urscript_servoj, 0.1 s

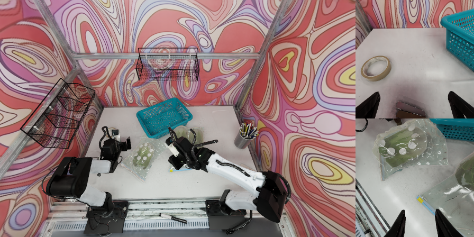R joints 52 73 53 -33 -4 9, 205 -33 167, 33 52 -78, 72 -68 -15, 38. L joints -2 90 20 45 -6 0, 380 303 87, 91 7 -40, 6 -100 -4, 90. Camera -124 -55 897, 64 -1 -77, -2 -100 0
servoj([0.9122, 1.2668, 0.9299, -0.5700, -0.0715, 0.1550]) # right
rq_move(149) # right
servoj([-0.0428, 1.5705, 0.3558, 0.7822, -0.1097, 0.0013]) # left
rq_move(0) # left

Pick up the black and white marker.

servoj([1.1785, 1.3445, 1.0808, -0.8470, -0.0058, 0.2604]) # right
rq_move(151) # right
